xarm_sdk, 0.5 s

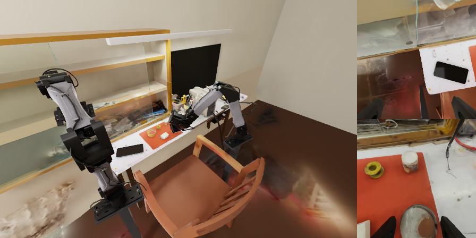R 302 -62 42, 76 -1 -65, 1 -100 2, 60. L 273 444 307, 48 0 -88, 0 -100 0, 90. Camera -402 326 689, 70 -42 -58, -51 -86 0
right.set_servo_cartesian([302.4, -62.3, 42.4, 178.2, -49.4, 1.7])
right.set_gripper_position(555)
left.set_servo_cartesian([273.3, 444.0, 306.7, -179.8, -28.4, 0.0])
left.set_gripper_position(828)

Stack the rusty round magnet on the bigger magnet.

right.set_servo_cartesian([301.6, -61.9, 79.5, 185.4, -51.6, -3.8])
right.set_gripper_position(752)
left.set_servo_cartesian([273.3, 443.9, 306.6, -179.8, -28.4, 0.0])
left.set_gripper_position(835)
